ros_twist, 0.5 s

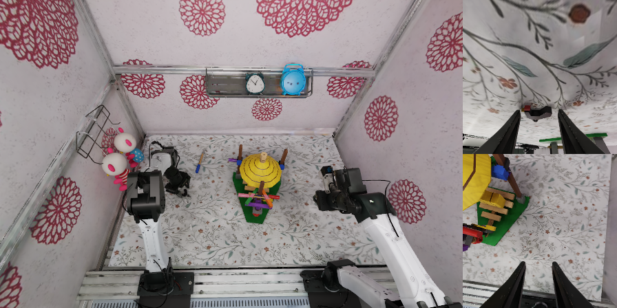R 246 -271 204, 49 6 -87, 13 -99 0, 40. L 378 289 17, -13 -23 -96, 89 -45 -1, 57. Camera -93 83 909, 62 -3 -79, -2 -100 2

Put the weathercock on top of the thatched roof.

right_twist: {linear: {x: 0.000, y: 0.000, z: 0.000}, angular: {x: 0.00, y: 0.00, z: 0.00}}
right_gripper: {position: 0.041}
left_twist: {linear: {x: 0.001, y: -0.001, z: -0.001}, angular: {x: 0.00, y: 0.00, z: 0.00}}
left_gripper: {position: 0.017}
